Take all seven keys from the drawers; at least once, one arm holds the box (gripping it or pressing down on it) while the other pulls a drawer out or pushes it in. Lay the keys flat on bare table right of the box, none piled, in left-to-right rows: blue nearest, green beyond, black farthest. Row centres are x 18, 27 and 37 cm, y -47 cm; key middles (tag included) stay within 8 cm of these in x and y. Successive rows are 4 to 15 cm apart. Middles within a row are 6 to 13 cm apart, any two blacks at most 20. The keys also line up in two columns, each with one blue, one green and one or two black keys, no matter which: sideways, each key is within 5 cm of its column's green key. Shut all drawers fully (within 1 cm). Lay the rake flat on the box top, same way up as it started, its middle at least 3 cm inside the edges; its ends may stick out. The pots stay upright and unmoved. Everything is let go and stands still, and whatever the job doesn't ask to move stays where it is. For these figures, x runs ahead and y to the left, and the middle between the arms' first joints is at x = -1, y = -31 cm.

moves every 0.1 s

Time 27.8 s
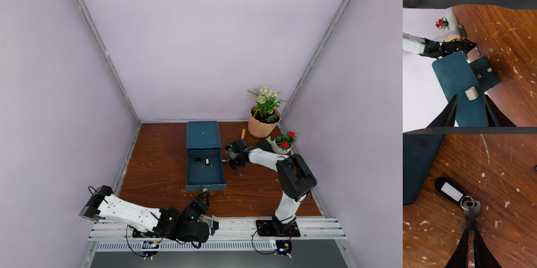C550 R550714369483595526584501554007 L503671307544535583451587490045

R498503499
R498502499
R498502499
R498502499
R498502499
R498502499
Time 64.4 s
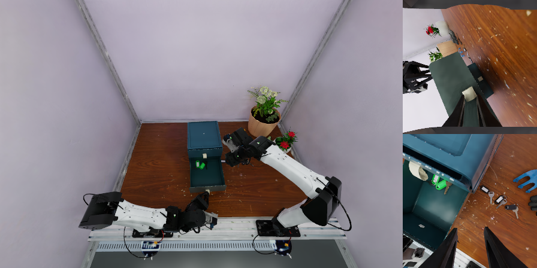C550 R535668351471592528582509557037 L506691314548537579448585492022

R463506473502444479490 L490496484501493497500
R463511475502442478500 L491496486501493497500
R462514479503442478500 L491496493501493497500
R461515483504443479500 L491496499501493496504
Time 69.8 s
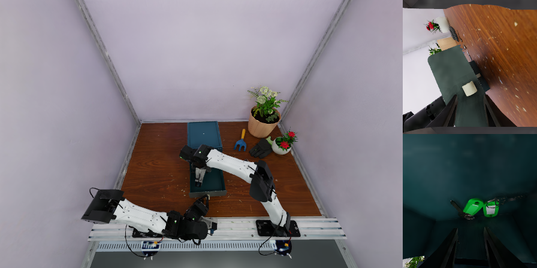C550 R499689353511590541402502521040 L504689309545535582451586489046

R505508502501503498500
R506508502500503498500
R506508502500503497500
R506508501500502497500
R506508501500502497500
R506508501500502498500
R506508501500502497500
R506508501500502497500
R506508501500502497500
R506508501500502497500
R506508501500502497500
R506508501500503497500
R507508501500503497500
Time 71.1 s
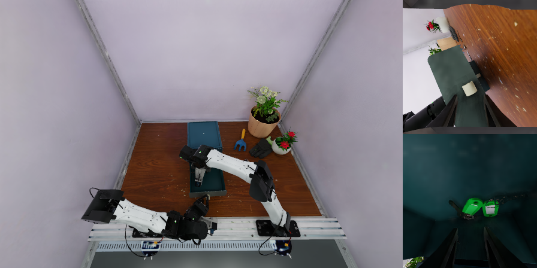C550 R499690353511590542402502522040 L504689309545535582451586489046

R506507501500502498500
R506506500
R505506500
R505504500
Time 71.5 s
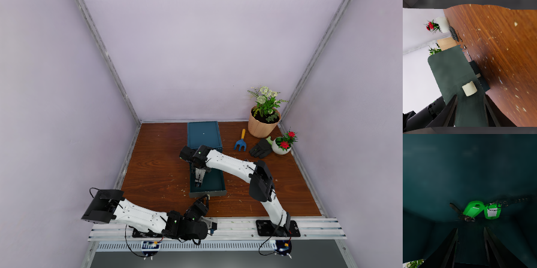C550 R499691353512590542402502522040 L504689309545535582451586489046

R504503501
R504503501
R504503500
R504503501
R504503501
R504503501
R504503501
R507508500500502498508
R509513499500502498508
R508514499
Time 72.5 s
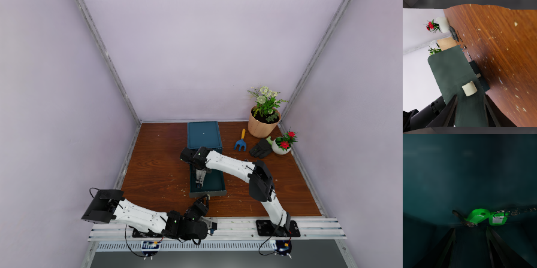C550 R501694352514590541403505522047 L504689309545535582451586489046

R504509501
R501504503
R502507501
R502507500
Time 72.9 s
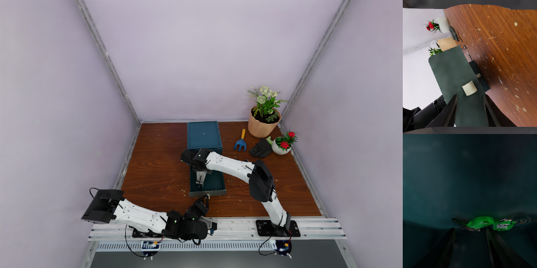C550 R501695353514589543403504523047 L504689309545535582451586489046

R502507499
R502507498
R503507497
R503506497497501500500
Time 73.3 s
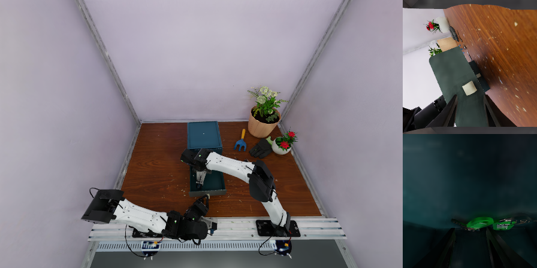C550 R501695354514589544403504523047 L504689309545535582451586489046

R503504497497501500500
R503504497497501500495
R503504497497501500495
R503504496497500500494
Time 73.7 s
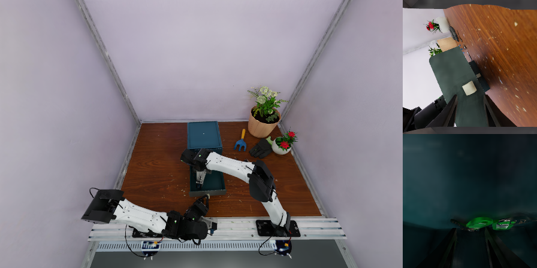C550 R500695354513589544403503523042 L504689309545535582451586489046

R503504497497500500494
R504504497497500499494
R505504496497500499494
R505504496497500498494
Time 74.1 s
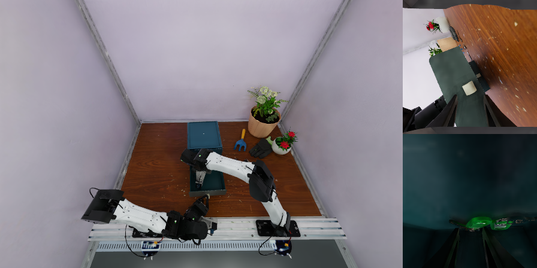C550 R500695354512589544403502523034 L504689309545535582451586489046

R506504496497500498494
R506504496497500498494
R506504496497500498494
R506504496497500498495
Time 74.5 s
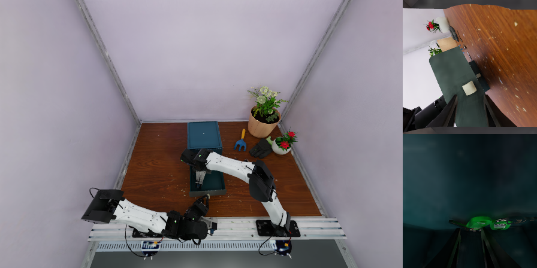C550 R500695354512589544403502523031 L504689309545535582451586489046

R506504496497500498507
R506497497497500498500
R505490498497500498500
R506480497497500498500
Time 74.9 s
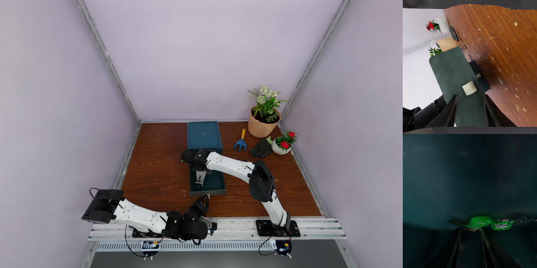C550 R500695353513590542403503523031 L504689309545535582451586489046

R503472496
R501477498
R501486499
R501494499
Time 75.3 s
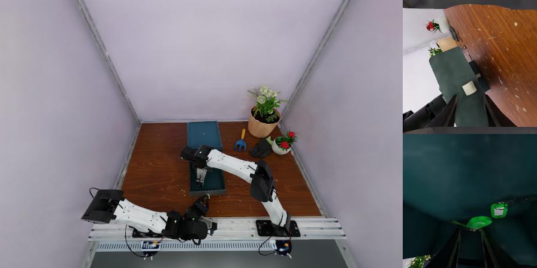C550 R501690352514590541403505523031 L504689309545535582451586489046

R499494500
R498494501
R497494502
R496494502
R496494502
R496494502
R496494502
R496494502
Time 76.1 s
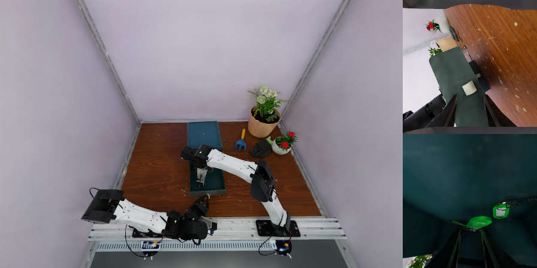C550 R502690352515590540403506523031 L504689309545535582451586489046

R497495502
R498496501
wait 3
R499499501
R499499500
hold
hold
R503495497500498500500
R507491494499497500500
R514483492499496501500
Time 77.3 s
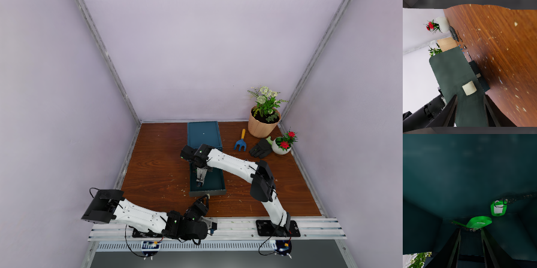C550 R501689352514590541403505523031 L504689309545535582451586489046

R520475489499496502500
R526464489500496505500
R530459491500497507500
R539462492499499508500
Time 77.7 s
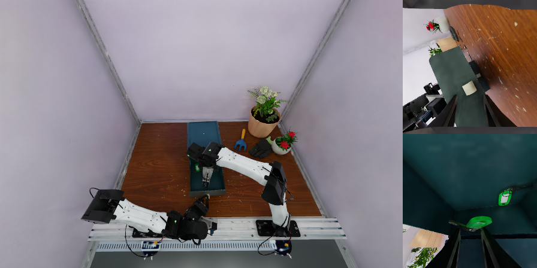C550 R509679349509591540402501521031 L504689309545535582451586489046

R545467494499500509500
R559480496498503507500
R566489499498506505500
R568507503498511503500
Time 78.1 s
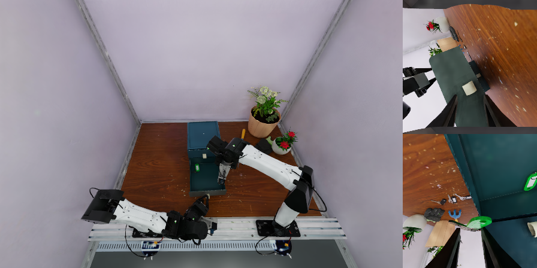C550 R530673348508593537404497529031 L504689309545535582451586489046

R565522505498514502500
R558538505498522502500
R551546507499529503500
R543553506500534502500
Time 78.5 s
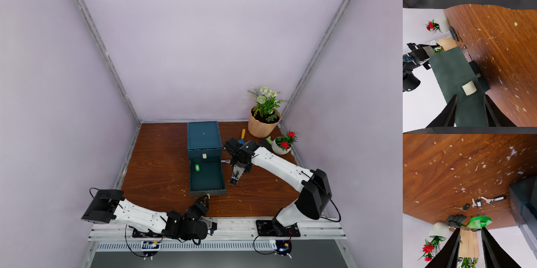C550 R551686348519594527414503551031 L504689309545535582451586489046

R541557506500538501500
R535556505500534500500
R532555506499531498500
R524545501499521497500
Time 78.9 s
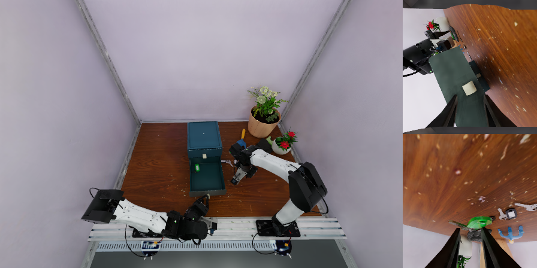C550 R564704349530595514436509576031 L504689309545535582451586489046

R518536498499513497500
R510525497500507498500
R506518499501504499500
R504514501502503500500
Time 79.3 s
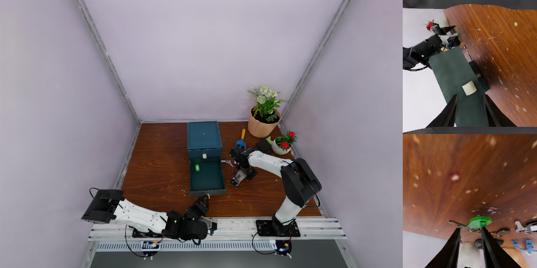C550 R566711348532594510442511581031 L504689309545535582451586489046

R504514501
R504511500
R504509499
R505506499
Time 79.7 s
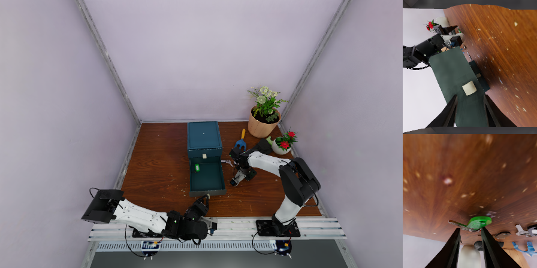C550 R566713349531594511442510581031 L504689309545535582451586489046

R505505498
R505505497
R505505497
R505505497
R505505497
R506505497
R506505497
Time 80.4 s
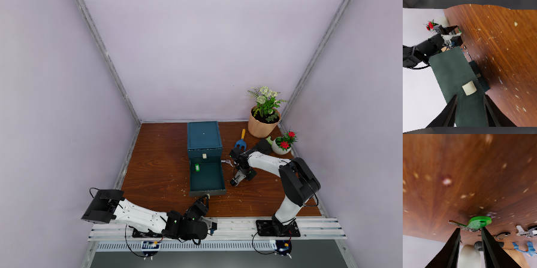C550 R566714349532594511443510581031 L504689309545535582451586489046

R505504498
R504503499
R503503499
R504503498
R504503498
R504503498
R504502499
R503502499
R503502499
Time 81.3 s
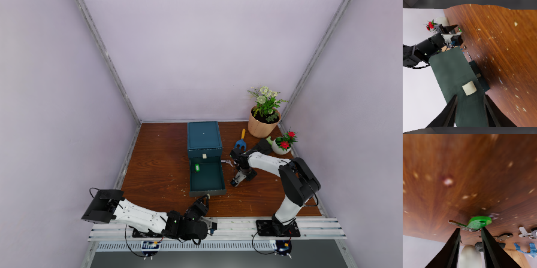C550 R567714349532594511443510582031 L504689309545535582451586489046

R503502499
R502502499
R502502499
R503502499
R503502499
R502502499
R502502499
R502502499
R503502499
R502501499500500499514
R502501499500500499513
R502501499500500499508
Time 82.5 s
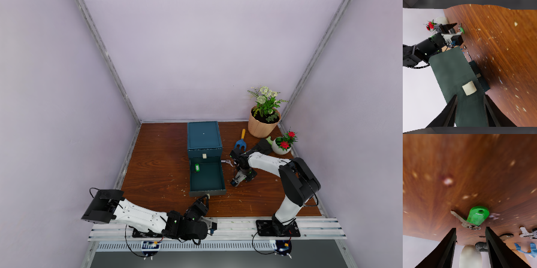C550 R567714349532594511443510582044 L504689309545535582451586489046

R502501499
R502501499
R501501499
R501501499
hold
R501495499
R501488499
R501482499
R500476499
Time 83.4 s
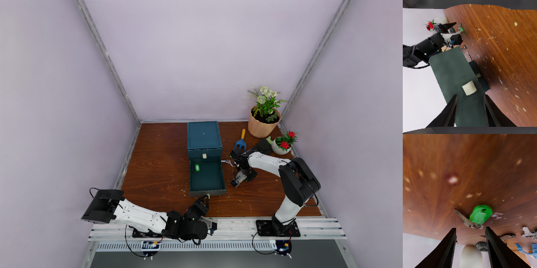C550 R567713348533594510443512581044 L504689309545535582451586489046

R494466504508510507500
R488458507515520513500
R480445508525528523500
R474437509531533530500
